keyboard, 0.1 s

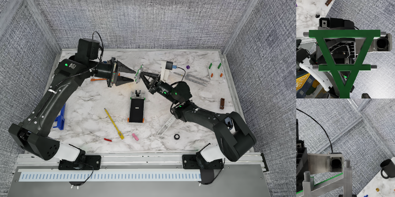R -14 610 457, -83 -26 49, 24 63 74, 8. L -54 564 414, 93 37 6, 27 -78 56, 32. Camera 923, 2 87 48, 100 -2 0

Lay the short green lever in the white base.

R> x8 L> d1 f1 s1 x1
